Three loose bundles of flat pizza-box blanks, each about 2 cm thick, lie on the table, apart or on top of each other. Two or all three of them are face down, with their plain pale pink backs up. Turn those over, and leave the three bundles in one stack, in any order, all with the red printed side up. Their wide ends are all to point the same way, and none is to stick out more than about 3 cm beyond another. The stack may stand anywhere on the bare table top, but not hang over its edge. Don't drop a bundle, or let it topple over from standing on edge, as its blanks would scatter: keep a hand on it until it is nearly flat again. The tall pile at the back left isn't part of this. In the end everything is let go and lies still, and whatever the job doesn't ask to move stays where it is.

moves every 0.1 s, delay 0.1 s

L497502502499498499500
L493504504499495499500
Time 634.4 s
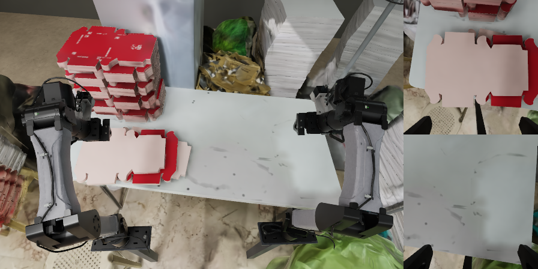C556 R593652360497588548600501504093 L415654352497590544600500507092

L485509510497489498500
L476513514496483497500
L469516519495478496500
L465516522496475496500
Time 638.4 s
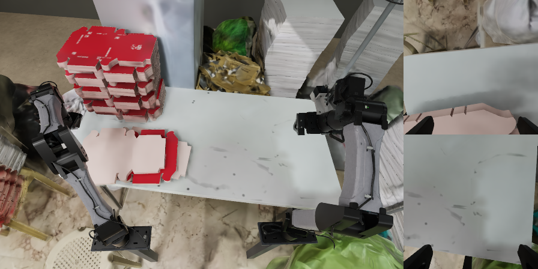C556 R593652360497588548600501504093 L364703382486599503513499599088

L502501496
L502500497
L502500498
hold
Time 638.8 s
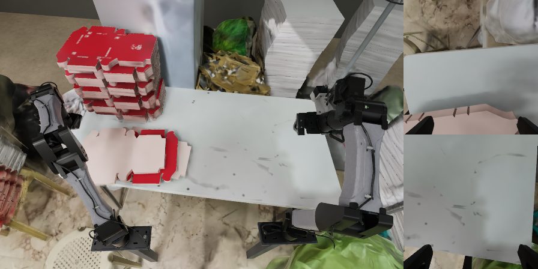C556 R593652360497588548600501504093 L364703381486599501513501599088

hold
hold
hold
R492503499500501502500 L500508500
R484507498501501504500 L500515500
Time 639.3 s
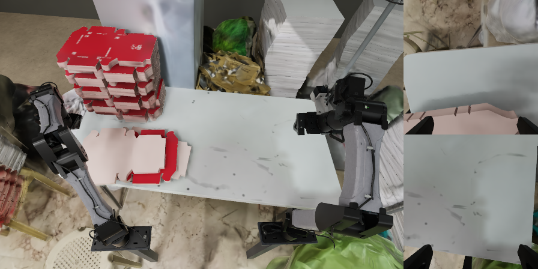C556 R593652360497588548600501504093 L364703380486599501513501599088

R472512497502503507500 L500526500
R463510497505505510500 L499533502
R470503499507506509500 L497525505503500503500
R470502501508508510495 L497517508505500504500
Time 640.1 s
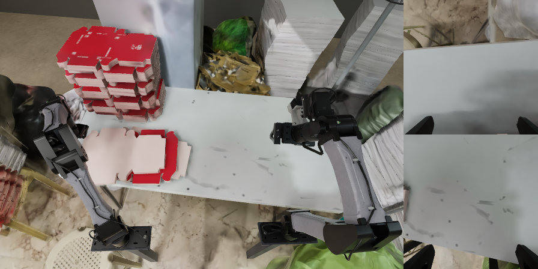C556 R573663357485587547599515502088 L366718377489599495512506599088

R472503502507508510500 L505488507506501504500
R471502503507509512500 L509486505506501503500
R469503504508510513495 L513485504505501503500
R472503503507509511500 L513485504505502503500
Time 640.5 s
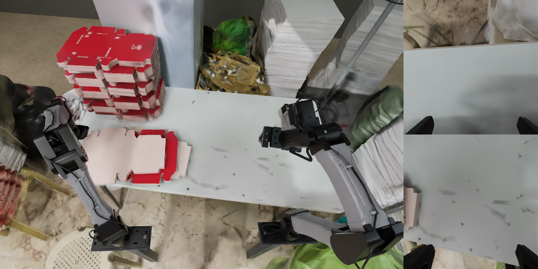C556 R562668355480585549597524498086 L366720377488599497510504599088

R470502502508509512500 L520488497502502501500
R469502503509510514500 L526490490499502498500
R473501503508509512500 L527491489498502497500
R471501502508509514500 L535494479495501494500
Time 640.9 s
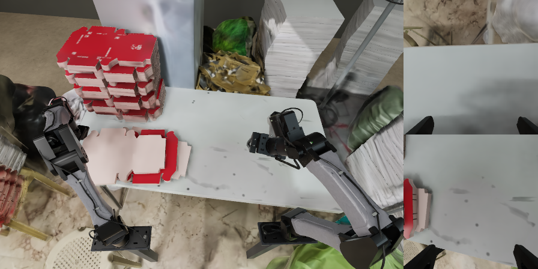C556 R552674352474582551595532496084 L367719376485599498507503600088

R468501504508510515500 L543498470492500492500
R472501502507509513500 L543499469492501491500
R470501502508510514494 L546500467492500491500
R467500502509511516494 L548501465492499491500
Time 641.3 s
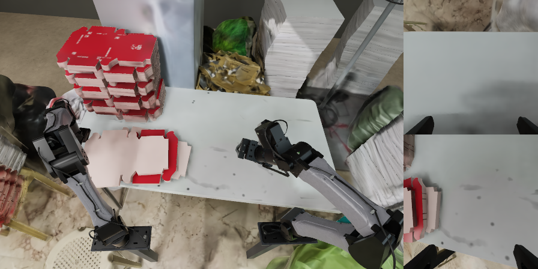C556 R544679351470579554592539493082 L370718372485599496503504600088

R472500502508509515500 L546501467492500491500
R471499501508510516500 L548501467492499491500
R468498502508511518500 L548502467493498491500
R470497500507509516500 L546502468493499491500
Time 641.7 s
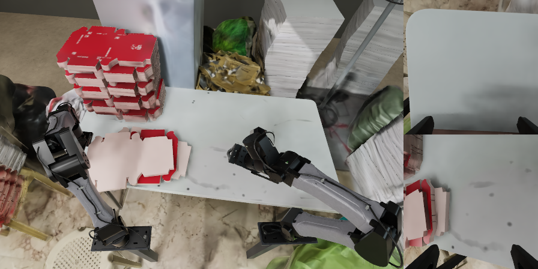C556 R535684349466574558587548490078 L376718366486599494497505600088

R469500500507509517495 L548502468493499491500
R467502500507510518495 L549502468494498492500
R471502499506509515500 L546502470494499492500
R469502497506510517500 L548502469494499491500
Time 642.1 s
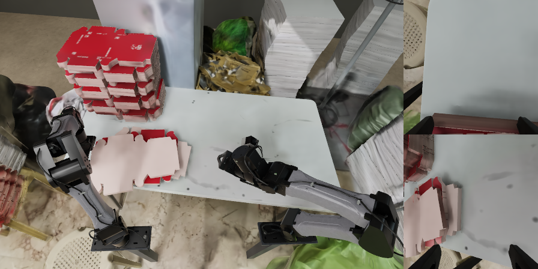C556 R524690344460567562581558489074 L382717360485599493490506599088

R467500497507511519500 L549502469495498491500
R472500497506509517500 L548503470494499490500
R471501495506510518495 L553503467493499489500
R469500494506511520495 L554503467493498489500
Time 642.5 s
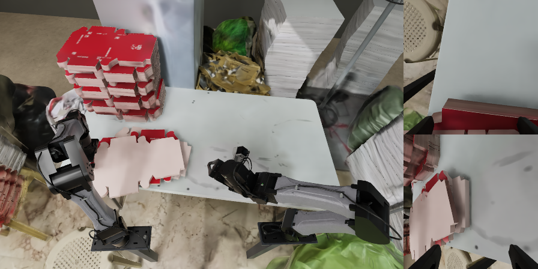C556 R516694341456561566574567487071 L387716356483598493484504599088

R472499494505509518500 L550504468493498489500
R473501492505509519500 L551504468493498489500
R472499490506511522500 L552504467494497489500
R475499490505509520500 L549504468494498489500
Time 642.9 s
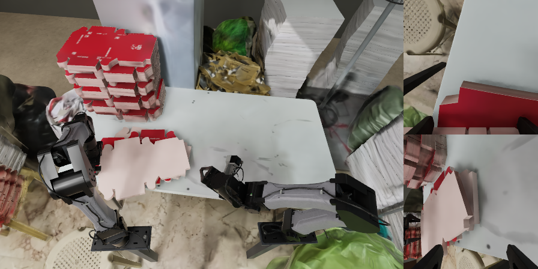C556 R507700337452553570565575487069 L393716352483598493477503597088

R475501488505510521495 L551503468494498489500
R474499487505511523495 L552504469494497489500
R477498488504509520500 L549504469494498489500
R479500485504509521500 L550504469494497489500
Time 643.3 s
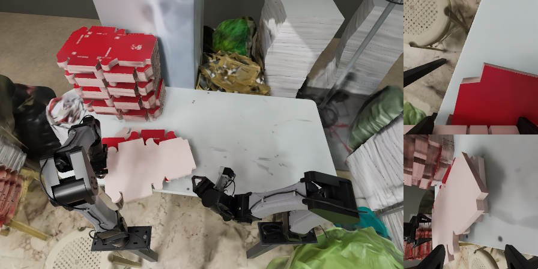C556 R498706330449545573555583488065 L401716349483598493472502596088

R479500484504511524500 L551504468494496489500
R481501485504509521500 L548504470494497489500
R481503483503509521495 L549504470494497489500
R479498482503510525495 L548504470494497489500
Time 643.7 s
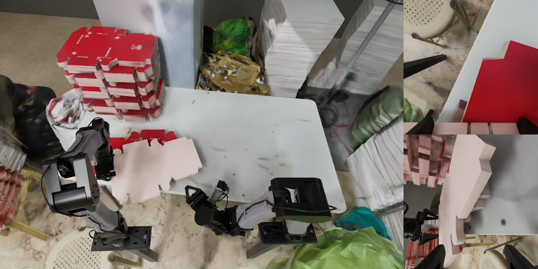C556 R493711325447536577545589489064 L406715346482598494467500594088

R480496484502509522500 L544505471493497488500
R478497480502509524500 L540505474494497488500
R477496479502510526500 L537506476494498488500
R481498481502509523500 L534506478495499488500
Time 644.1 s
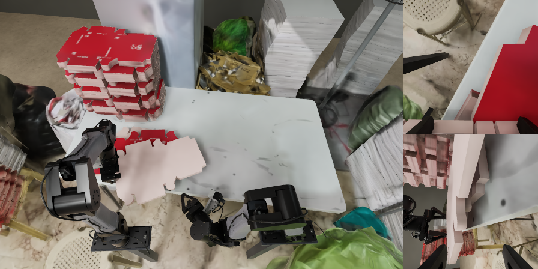C556 R486715318446524581528596491060 L411715343481598492463501593088

R486499483501508520500 L524501484498500490500
R490496487501508519500 L512496489501500492500
R492494492500507515500 L507483494502501493500
R496495495500505510500 L503469498502502494500
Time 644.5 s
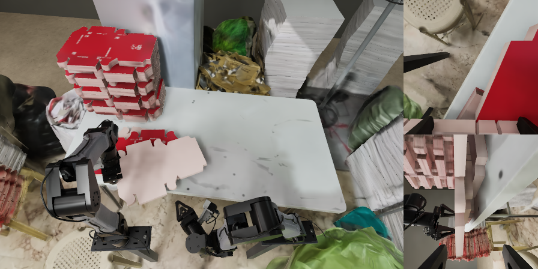C556 R482718313447515583516598492060 L413714343482598491462501592088

R499493499500504507500 L502466501503503496500
R499494499500503505500 L495470512503508497500
R499497498500503504500 L491479517500512497500
R499498498500502502500 L488484521499514496500
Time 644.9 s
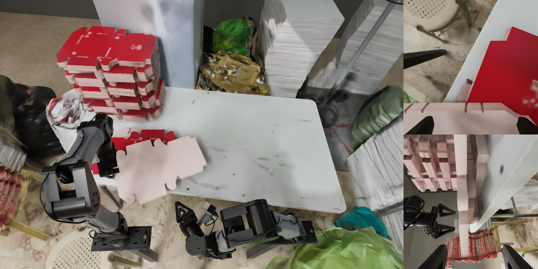C556 R482717312448512584510599492060 L411706347483598495463498593088

R499499498 L487492526498516496500
L487496527497518496500
L485497531498519496500
L491498522499516497500
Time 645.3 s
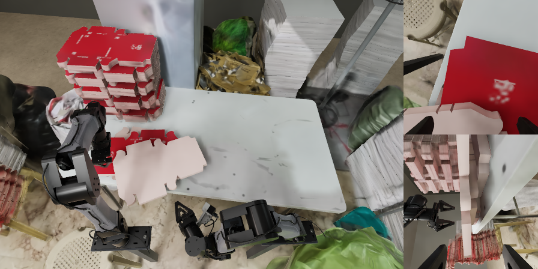C556 R481716312449511585508599492060 L404703358483598496475499597088

L491497522499516497500
L490496525499517497500
L484495535500518497500
L489498524499515497500
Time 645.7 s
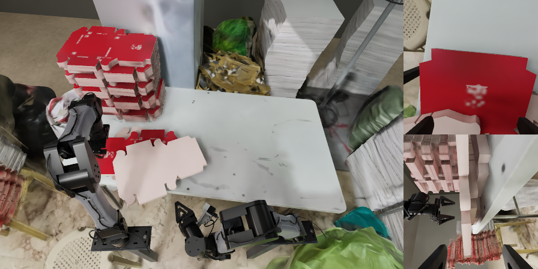C556 R481716312449511585508599492060 L399702368483598498488500599088

L491498521499515496500
L493498520498515496500
L491497524499514496500
L493498521499513496500
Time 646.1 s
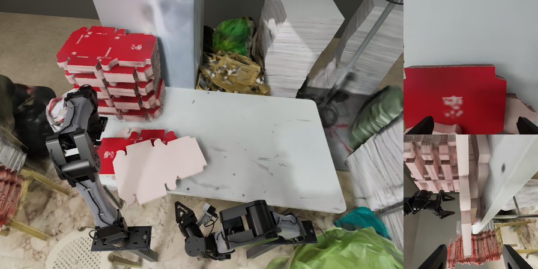C556 R481716312449511585508599492060 L393702377482598500499500600088

L497499514498512496500
L499499510499511496500
L501499508499509496500
L501499507499508496500
